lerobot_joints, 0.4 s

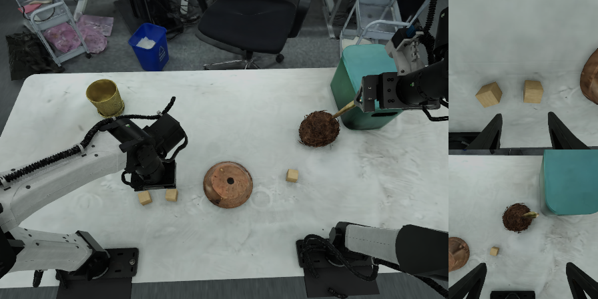R joints -14 76 97 -83 -6 -12, 273 -360 299, 47 -1 -88, 0 -100 1, 94. L joints -42 84 59 -63 0 -44, 181 144 83, 2 -1 -100, 2 -100 1, 53. Camera -59 -8 728, 46 -3 -89, -4 -100 1
{"right_j1.pos": -13.6, "right_j2.pos": 76.4, "right_j3.pos": 97.1, "right_j4.pos": -83.2, "right_j5.pos": -5.8, "right_j6.pos": -12.2, "right_grip.pos": 100, "left_j1.pos": -42.4, "left_j2.pos": 84.2, "left_j3.pos": 58.6, "left_j4.pos": -63.1, "left_j5.pos": -0.1, "left_j6.pos": -44.0, "left_grip.pos": 56}

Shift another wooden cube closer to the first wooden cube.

{"right_j1.pos": -13.6, "right_j2.pos": 76.4, "right_j3.pos": 97.1, "right_j4.pos": -83.2, "right_j5.pos": -5.8, "right_j6.pos": -12.2, "right_grip.pos": 100, "left_j1.pos": -35.9, "left_j2.pos": 78.3, "left_j3.pos": 52.8, "left_j4.pos": -65.2, "left_j5.pos": 0.0, "left_j6.pos": -50.1, "left_grip.pos": 58}
